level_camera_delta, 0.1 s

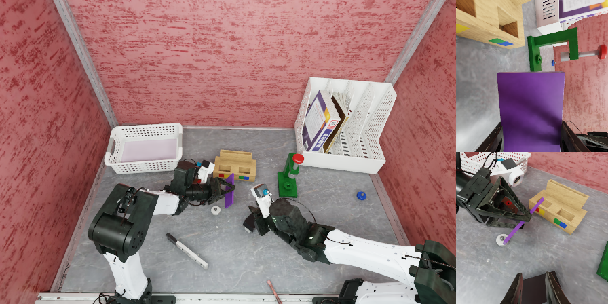R 106 746 396, -46 51 72, 82 -5 56, 28. L 19 792 481, 89 37 28, 41 -90 -12, 55. Camera 884, 2 77 64, 100 -2 0

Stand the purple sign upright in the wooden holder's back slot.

R503505496519482483501 L494506487513529509459
